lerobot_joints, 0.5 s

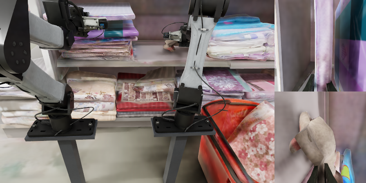R joints -18 100 61 12 -15 -95, 492 -315 63, 90 -2 -44, 44 -5 90, 12. L joints -3 50 24 33 13 88, 329 145 198, 95 -28 12, 11 -3 -99, 18. Camera -415 3 319, 84 -8 -54, -8 -100 3
{"right_j1.pos": -18.1, "right_j2.pos": 100.2, "right_j3.pos": 60.6, "right_j4.pos": 12.3, "right_j5.pos": -15.2, "right_j6.pos": -95.0, "right_grip.pos": 13, "left_j1.pos": -2.6, "left_j2.pos": 49.6, "left_j3.pos": 23.7, "left_j4.pos": 32.9, "left_j5.pos": 13.4, "left_j6.pos": 88.1, "left_grip.pos": 20}

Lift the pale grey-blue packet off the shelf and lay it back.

{"right_j1.pos": -16.8, "right_j2.pos": 120.7, "right_j3.pos": 81.2, "right_j4.pos": 12.9, "right_j5.pos": -8.7, "right_j6.pos": -87.0, "right_grip.pos": 0, "left_j1.pos": -2.2, "left_j2.pos": 51.6, "left_j3.pos": 23.3, "left_j4.pos": 33.7, "left_j5.pos": 13.8, "left_j6.pos": 88.1, "left_grip.pos": 0}
